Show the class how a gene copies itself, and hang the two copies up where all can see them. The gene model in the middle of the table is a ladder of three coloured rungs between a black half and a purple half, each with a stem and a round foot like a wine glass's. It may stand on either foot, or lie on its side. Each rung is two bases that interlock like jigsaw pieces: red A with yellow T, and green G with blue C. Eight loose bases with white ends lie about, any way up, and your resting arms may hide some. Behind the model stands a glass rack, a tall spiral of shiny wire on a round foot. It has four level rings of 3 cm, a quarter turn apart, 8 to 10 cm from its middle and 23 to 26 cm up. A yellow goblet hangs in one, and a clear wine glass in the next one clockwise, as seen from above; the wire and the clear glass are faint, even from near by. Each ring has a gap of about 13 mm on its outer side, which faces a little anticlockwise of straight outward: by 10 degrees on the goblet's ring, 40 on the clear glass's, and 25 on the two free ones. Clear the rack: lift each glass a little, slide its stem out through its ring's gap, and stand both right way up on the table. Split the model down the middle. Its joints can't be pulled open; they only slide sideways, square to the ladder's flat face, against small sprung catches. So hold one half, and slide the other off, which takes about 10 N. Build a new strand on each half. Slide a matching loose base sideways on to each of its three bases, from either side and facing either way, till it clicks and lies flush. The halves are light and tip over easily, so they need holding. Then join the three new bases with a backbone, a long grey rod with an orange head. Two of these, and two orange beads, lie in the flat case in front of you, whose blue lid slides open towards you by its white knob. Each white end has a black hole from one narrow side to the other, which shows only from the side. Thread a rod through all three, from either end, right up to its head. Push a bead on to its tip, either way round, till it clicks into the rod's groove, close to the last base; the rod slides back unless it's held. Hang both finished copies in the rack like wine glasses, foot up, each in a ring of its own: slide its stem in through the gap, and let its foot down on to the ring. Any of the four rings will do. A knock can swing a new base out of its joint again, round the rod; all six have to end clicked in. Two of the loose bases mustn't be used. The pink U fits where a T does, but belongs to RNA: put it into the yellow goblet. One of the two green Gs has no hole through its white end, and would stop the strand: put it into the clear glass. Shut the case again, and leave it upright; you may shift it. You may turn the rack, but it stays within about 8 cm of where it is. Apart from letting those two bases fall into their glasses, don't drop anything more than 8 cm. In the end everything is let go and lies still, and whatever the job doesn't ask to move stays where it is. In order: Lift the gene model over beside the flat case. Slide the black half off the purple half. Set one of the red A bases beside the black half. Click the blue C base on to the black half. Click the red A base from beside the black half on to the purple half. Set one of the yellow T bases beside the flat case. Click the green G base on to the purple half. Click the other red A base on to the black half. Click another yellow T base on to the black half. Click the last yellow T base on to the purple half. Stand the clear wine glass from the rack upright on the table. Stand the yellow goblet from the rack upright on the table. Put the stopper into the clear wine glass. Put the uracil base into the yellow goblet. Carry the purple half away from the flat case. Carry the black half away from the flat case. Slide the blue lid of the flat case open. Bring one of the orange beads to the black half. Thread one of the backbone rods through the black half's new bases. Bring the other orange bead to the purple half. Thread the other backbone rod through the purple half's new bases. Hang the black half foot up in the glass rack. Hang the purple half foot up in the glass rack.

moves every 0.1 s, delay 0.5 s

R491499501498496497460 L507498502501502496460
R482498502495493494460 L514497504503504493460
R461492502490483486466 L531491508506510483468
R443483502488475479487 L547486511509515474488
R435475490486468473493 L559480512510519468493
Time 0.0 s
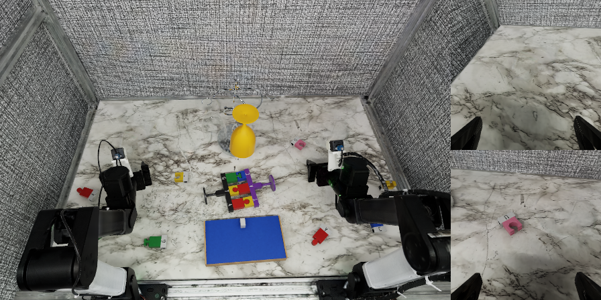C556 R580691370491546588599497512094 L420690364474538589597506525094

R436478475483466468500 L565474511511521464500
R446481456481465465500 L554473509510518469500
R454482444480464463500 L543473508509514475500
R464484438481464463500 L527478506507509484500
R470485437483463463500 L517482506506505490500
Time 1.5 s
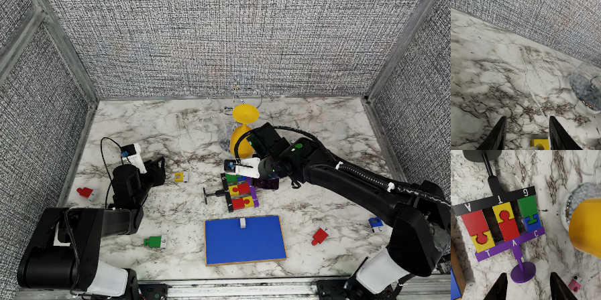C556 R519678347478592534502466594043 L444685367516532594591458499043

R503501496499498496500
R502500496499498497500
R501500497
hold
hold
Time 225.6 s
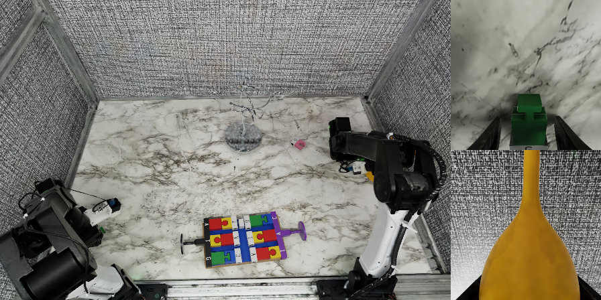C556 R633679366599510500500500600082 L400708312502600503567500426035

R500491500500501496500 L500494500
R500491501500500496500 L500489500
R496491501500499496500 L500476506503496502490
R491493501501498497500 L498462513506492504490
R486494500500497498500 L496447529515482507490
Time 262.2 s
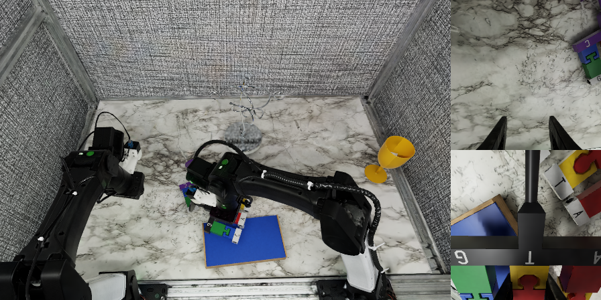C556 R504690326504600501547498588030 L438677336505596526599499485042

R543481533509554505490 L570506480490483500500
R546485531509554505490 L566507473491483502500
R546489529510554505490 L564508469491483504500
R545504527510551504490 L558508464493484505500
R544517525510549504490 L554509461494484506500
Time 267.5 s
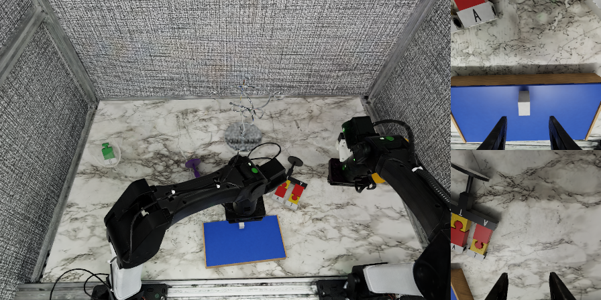C556 R584677343500598522600501495041 L512690319500600503599499511042

R494499500501497504500
R493499500501498504500
R494499500501499503500
R496499500
hold
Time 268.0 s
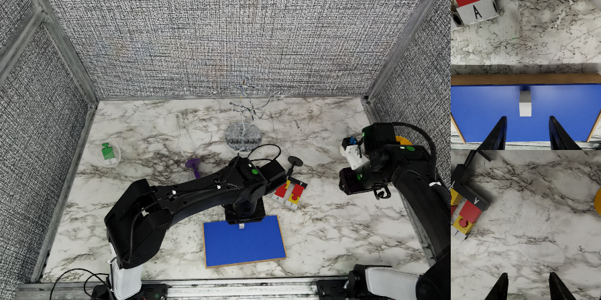C556 R588676339499597524598497517041 L512691319500600503599500511042

hold
hold
hold
hold
L498506500
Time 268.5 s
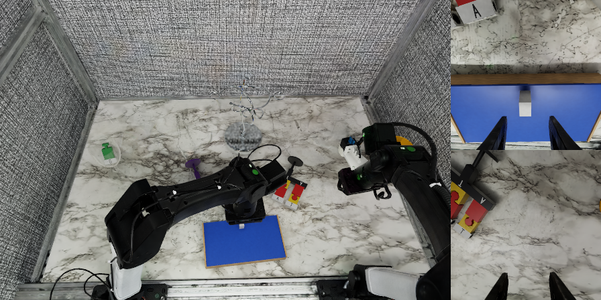C556 R587675339496597525598499519041 L512691319500600503599500511042

L497510500
L496514500500499500500
L498512501
L500510502
L501509502
L500507502
L499508502
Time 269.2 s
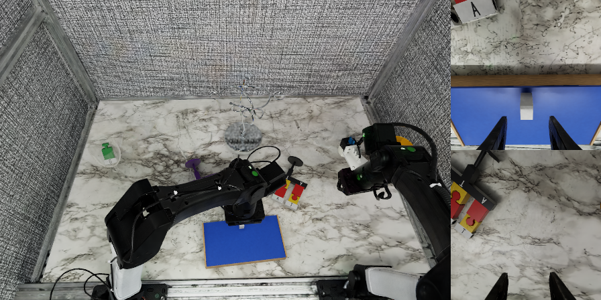C556 R586675339496597525598500519041 L511694318499600502599501511042

L499509502
L499508501
L499505501
L499502501
L498501501
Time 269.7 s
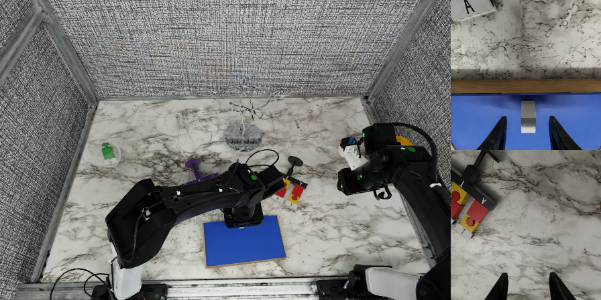C556 R586675339496597525598500519041 L511697318500600503599500512042

L498501501
L498501501
L498501500
hold
hold
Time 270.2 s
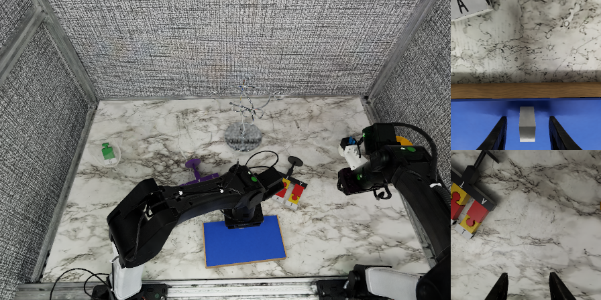C556 R586675339496597525598500519041 L511698318500600503599500512042

L500499501500500499460
L501498501500500499460
L500499500500500499480
L499499500500500500487
L499499500500500500487
L499499500500500500487
L500499497
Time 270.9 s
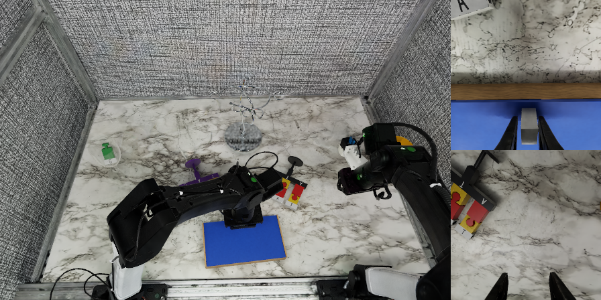C556 R586675339496597525598500519041 L511699318500600503599500512014

L500499494
L501499485
L501499478
L502499472
L502499470
L502499470
L502499469
L502499470
L502499470
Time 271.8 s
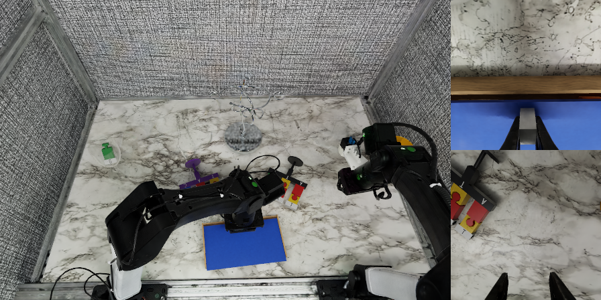C556 R586675339496597525598500519041 L512699313500600503599500512014

L502499470
L502499473
L501499478
L501499482
L500499485
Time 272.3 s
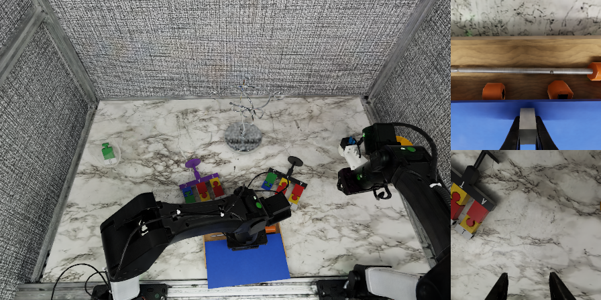C556 R586675339496597525598500519041 L513699302500600503599500512014

L500499486
L500499487
L500499488
L500499488
L500499488
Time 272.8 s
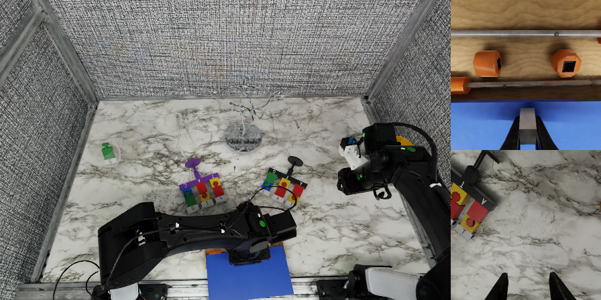C556 R586675339496597525598500519041 L514699294500600503599500512014

L500498490
L500498493
L499499496
L499499497
L499499497
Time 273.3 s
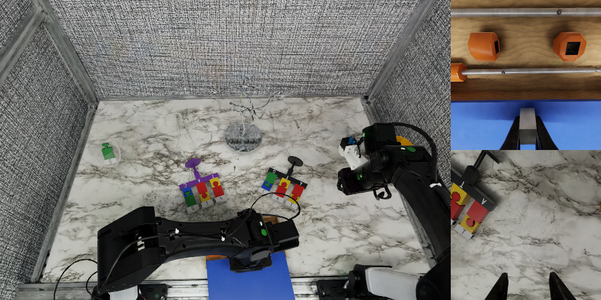C556 R586675339496597525598500519041 L514699290500600503599500512014

L499499497
L499499497
L499498499
hold
hold
hold
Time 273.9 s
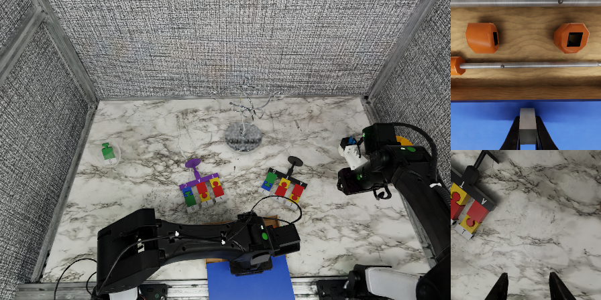C556 R586675339496597525598500519041 L514699289500600503599500512014

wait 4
L499499500500500500527
L499499500500500500527
L500499500500500500521
hold
L503501501
L503501501
L503498501
